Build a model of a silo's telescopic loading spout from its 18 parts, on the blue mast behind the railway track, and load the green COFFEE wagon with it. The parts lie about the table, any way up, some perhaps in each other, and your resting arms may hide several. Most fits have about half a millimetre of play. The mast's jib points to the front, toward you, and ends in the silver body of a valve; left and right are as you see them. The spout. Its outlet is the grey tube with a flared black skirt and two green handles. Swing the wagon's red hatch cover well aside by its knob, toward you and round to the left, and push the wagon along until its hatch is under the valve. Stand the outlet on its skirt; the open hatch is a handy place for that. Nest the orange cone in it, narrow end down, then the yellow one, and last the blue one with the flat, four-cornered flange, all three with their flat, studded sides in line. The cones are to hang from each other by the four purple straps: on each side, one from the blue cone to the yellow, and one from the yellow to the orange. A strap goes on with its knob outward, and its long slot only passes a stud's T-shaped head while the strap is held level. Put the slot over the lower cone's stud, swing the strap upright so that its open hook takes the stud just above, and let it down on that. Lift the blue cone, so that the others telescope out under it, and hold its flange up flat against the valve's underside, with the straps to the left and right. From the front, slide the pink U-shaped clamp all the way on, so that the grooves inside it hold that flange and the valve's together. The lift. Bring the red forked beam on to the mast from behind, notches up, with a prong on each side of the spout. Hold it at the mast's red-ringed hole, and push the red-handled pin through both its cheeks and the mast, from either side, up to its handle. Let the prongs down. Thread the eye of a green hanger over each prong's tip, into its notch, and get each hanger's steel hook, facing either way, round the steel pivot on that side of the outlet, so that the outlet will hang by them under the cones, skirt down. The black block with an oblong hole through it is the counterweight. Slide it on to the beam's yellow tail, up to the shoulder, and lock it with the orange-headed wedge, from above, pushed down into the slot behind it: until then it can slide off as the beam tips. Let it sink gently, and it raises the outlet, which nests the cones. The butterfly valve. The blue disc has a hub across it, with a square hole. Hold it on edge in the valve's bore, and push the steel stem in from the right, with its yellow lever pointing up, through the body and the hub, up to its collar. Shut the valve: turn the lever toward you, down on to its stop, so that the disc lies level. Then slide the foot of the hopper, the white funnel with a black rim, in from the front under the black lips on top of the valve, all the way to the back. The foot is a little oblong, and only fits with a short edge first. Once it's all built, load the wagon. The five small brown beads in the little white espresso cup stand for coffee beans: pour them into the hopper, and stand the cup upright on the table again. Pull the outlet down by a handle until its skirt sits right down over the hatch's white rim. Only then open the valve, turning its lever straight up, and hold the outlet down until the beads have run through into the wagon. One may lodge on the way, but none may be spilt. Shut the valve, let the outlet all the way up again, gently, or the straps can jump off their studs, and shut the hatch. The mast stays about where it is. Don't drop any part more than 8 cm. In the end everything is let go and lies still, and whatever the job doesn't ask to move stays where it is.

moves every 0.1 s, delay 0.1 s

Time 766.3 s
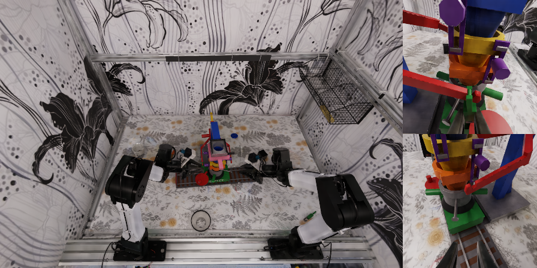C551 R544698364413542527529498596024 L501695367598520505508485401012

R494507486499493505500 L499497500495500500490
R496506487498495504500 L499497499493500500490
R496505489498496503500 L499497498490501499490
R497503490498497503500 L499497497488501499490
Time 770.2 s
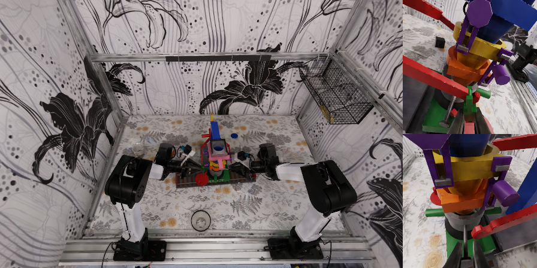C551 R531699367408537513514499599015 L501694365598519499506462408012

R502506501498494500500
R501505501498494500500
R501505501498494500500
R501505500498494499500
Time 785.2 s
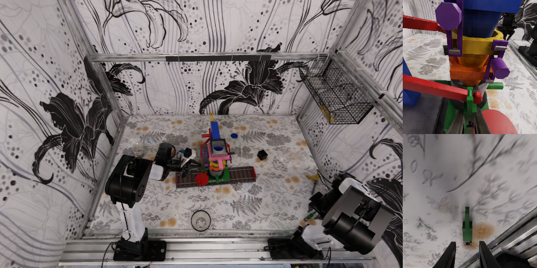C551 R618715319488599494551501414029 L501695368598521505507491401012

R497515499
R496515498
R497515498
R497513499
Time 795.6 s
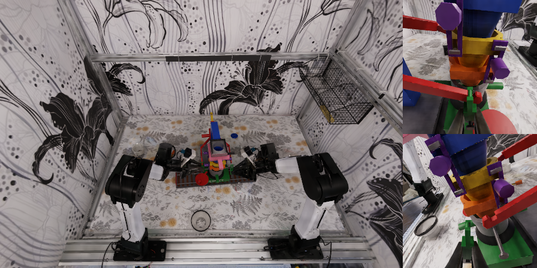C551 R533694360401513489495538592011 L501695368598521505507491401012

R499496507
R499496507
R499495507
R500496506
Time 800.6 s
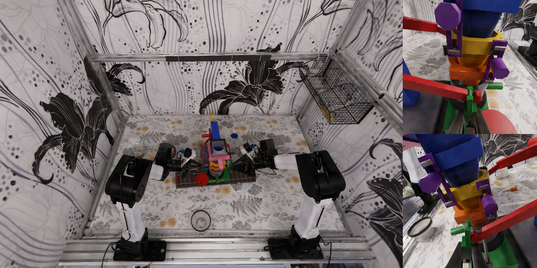C551 R532693364401513489494533594011 L501695368598521505506491401012

R501502483495500499490
R501500484495499500490
R501500484494499500490
R501498485494498501490
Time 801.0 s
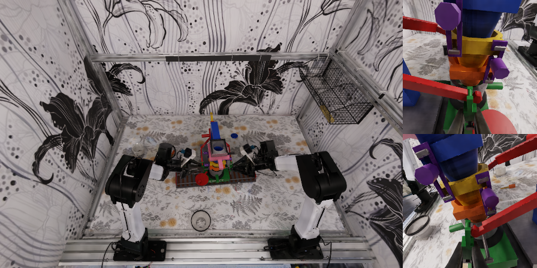C551 R532694364402515491496532595011 L501695368598521505506491401012

R501498484494498501490
R501498484494498501490
R501498485494498501490
R501497489496498502490
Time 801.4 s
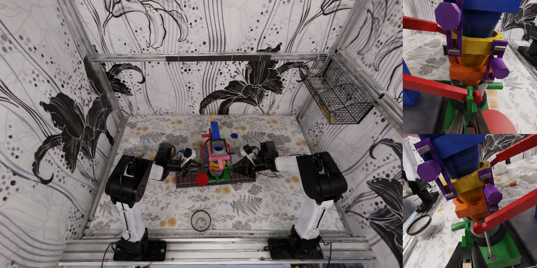C551 R532694363402515491497535594011 L501695368598521505506491401012

R500497493498498502490
R500497495
R499497497
R499497498
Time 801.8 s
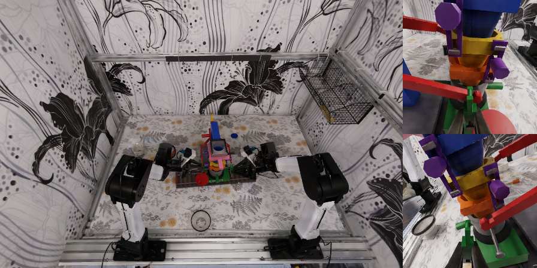C551 R533694361402515490496538592011 L501695368598521505507491401012

R499497499
hold
hold
hold
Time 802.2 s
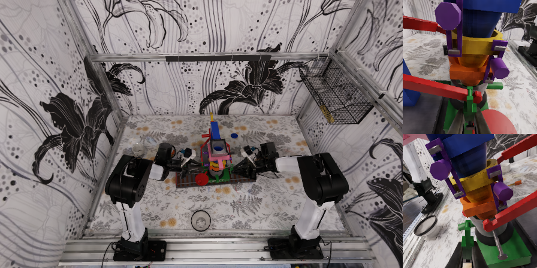C551 R533694360402514489495538592011 L501695368598521505507491401012

hold
R500500502
R500499504
R500499505
R500499507
R500498507
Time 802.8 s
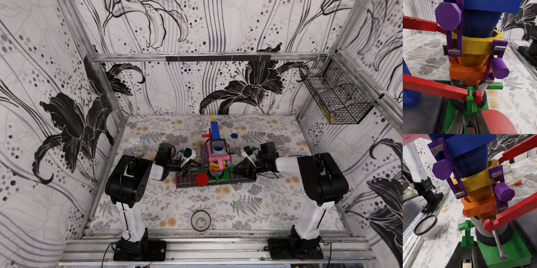C551 R533694360402514489494537593011 L501695368598521505507491401012

R500499507
R500500506
R500501506
R500501506
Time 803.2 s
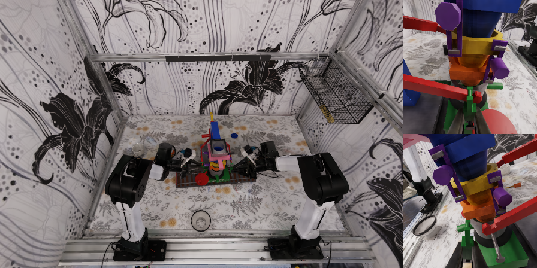C551 R532693361402514489494536593011 L501695368598521505507491401012

R500501506
R500501506
R500502506
R501503504
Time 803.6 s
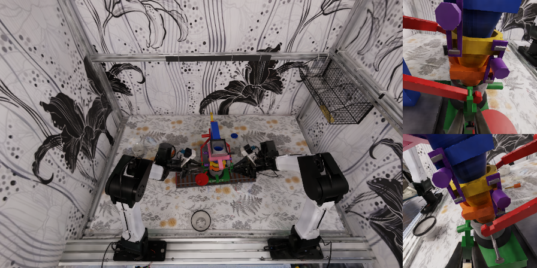C551 R532692362402514489494535593011 L501695368598521505507491401012

R501505502
R501505501
R500502501
R500500501
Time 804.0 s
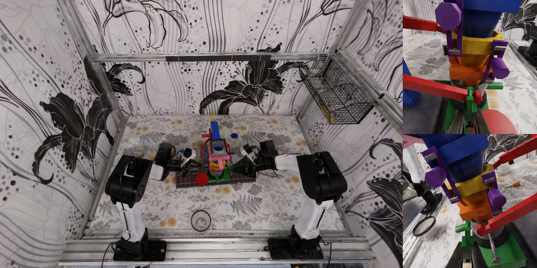C551 R532693362402514488494537593011 L501695368598521505507491401012

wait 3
R500499502
R500499503
R500499504
R500500504
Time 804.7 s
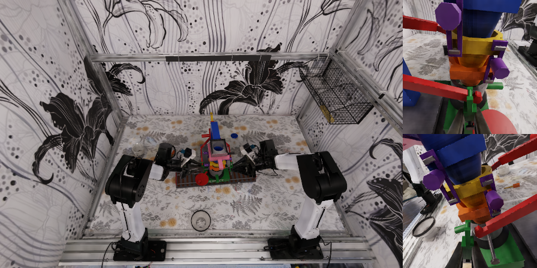C551 R532693363402514488494536593011 L501695368598521505507491401012

R501500504
R501499504
R501499504
R501500504
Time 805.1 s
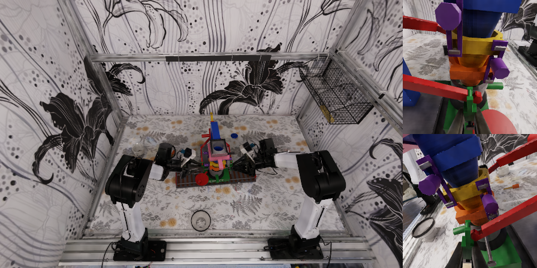C551 R532692364402513488494537593011 L501695368598521505507491401012

R501500505
R501501505
R501501505
R501500506
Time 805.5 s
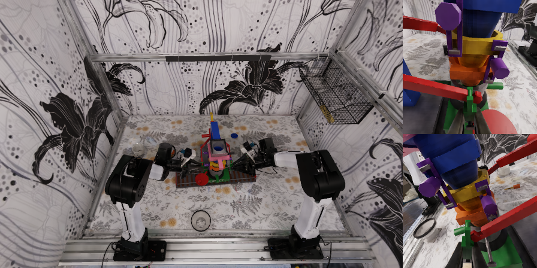C551 R532692364402512487493538592011 L501695368598521505507491401012

R501501506502502498490
R501501505502502498490
R501501505502502498490
R501501505502502498490
R501501505502502498490
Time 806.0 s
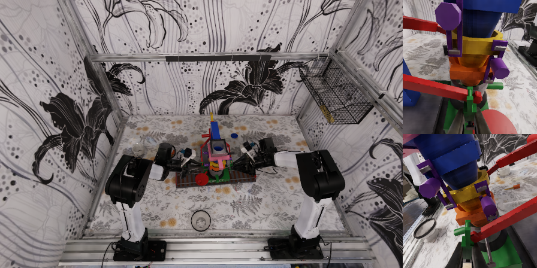C551 R532692364402512487493538592011 L501695368598521505507491401012

R501501504
R500502503
R500502503
R500501503
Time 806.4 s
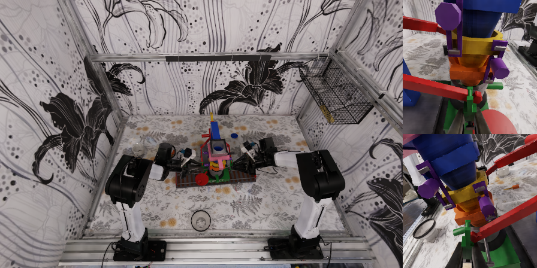C551 R532692365402512488493538592011 L501695368598521505507491401012

R500501503
R500501503
R500501503
R500501503
R500501503
R500501503
R500501503
R500502503
R500504504503502500490
R500505504503502500490
R500505504503502500490
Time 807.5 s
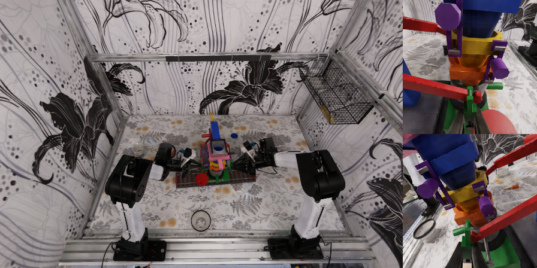C551 R532692365401512488494538592011 L501695368598521505507491401012

R500505502
R500506497498500502490
R500506494497499503490
R500507493496498503490
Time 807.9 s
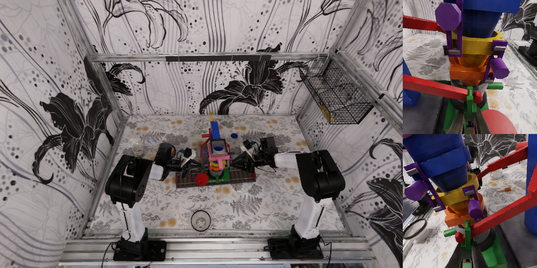C551 R532692368401514492497532595011 L501695368598521505507491401012

R500507492496498503490
R500507492496498504490
R500507491496498504490
R500507491495497504490
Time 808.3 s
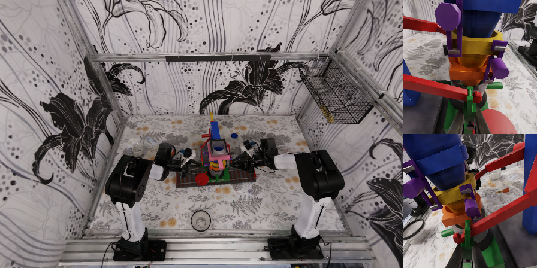C551 R532693369401513493497531595011 L501695368598521505507491401012

R500506491496497504490
R500507491497497504490
R500507492498498503490
R500507492499498503490
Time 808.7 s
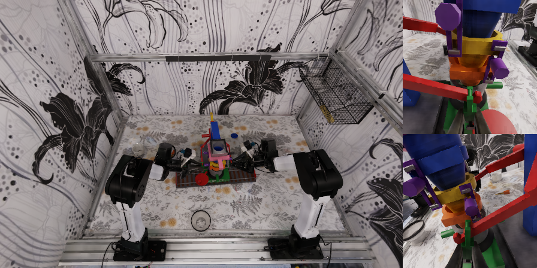C551 R532693369401510493496531595011 L501695368598521505506491401012

R500507492499498502490
R500507492498498501490
R500507492498497501490
R501507492498497501490
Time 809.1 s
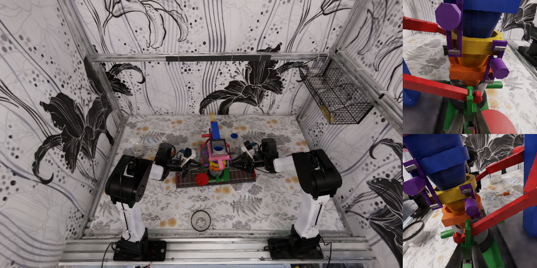C551 R531693369401509493496530595012 L500695368598521505506491401012

R501507492498498501490
R500506492497498501490
R501506492496498501490
R501506492495498500490
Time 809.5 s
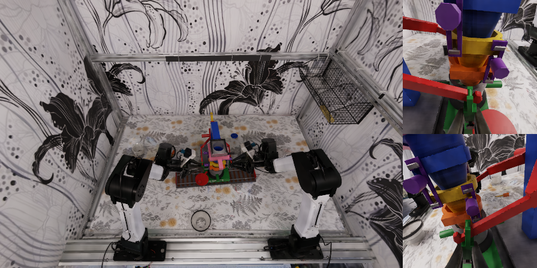C551 R531693369401508493495527596012 L500695368598521505506491401012

R501506492494498500490
R501505492494498500490
R501505492494498500490
R501505492494498500490
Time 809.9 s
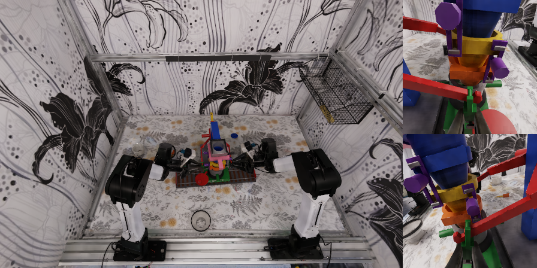C551 R531693369401508493495525597012 L500695368598521505506491401012

R500505492493499500490
R501505492493499500490
R501505492493499500490
R501505493493499500490
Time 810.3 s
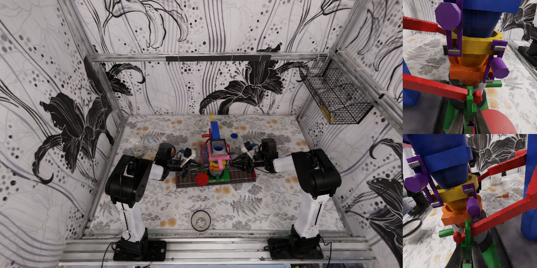C551 R531693369401508493495525597012 L500695368598521505506491401012

R500505492493498500490
R500504492493498500490
R501504492493499500490
R501503493493499500490
R501503493493499500490
R500502492493499500490
R500501492493499500490
R501501492493499500490
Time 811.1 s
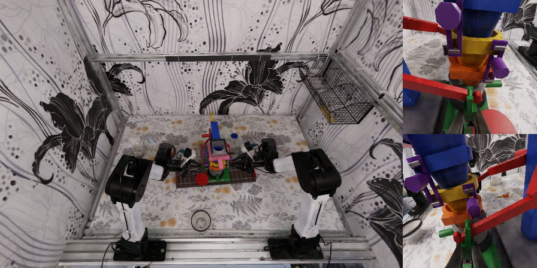C551 R531693369401508493495525597012 L500695368598521505507491401012

R501500493493499500490
R501500493493499500490
R500499493493498500490
R500499493493498500490
R500499493494498500490
R501499493494499500490
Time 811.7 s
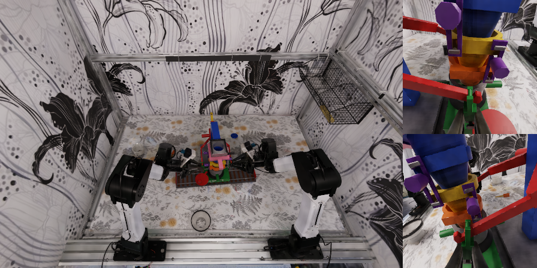C551 R532693369401508492495526596012 L500695368598521505507491401012

R501499493494499500490
R501499493495499500490
R500499493495499500490
R500498494496499500490
